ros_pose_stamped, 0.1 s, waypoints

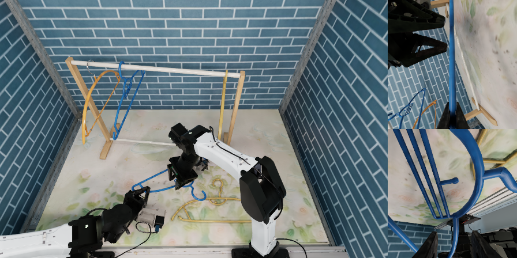R 231 -5 148, -24 41 -88, -85 -52 -1, 41. L 196 90 166, 86 -40 -32, -19 32 -93, 7. Camera -135 -65 881, 65 -1 -76, -1 -100 1
right_pose: {position: {x: 0.2309, y: -0.0054, z: 0.1485}, orientation: {x: -0.847, y: 0.474, z: 0.210, w: 0.122}}
right_gripper: {position: 0.0410}
left_pose: {position: {x: 0.1958, y: 0.0902, z: 0.1664}, orientation: {x: -0.360, y: 0.727, z: -0.457, w: 0.364}}
left_gripper: {position: 0.0066}

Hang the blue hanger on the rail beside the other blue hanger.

right_pose: {position: {x: 0.2336, y: -0.0200, z: 0.1712}, orientation: {x: -0.846, y: 0.475, z: 0.213, w: 0.116}}
right_gripper: {position: 0.0419}
left_pose: {position: {x: 0.1958, y: 0.0902, z: 0.1664}, orientation: {x: -0.358, y: 0.729, z: -0.459, w: 0.359}}
left_gripper: {position: 0.0000}
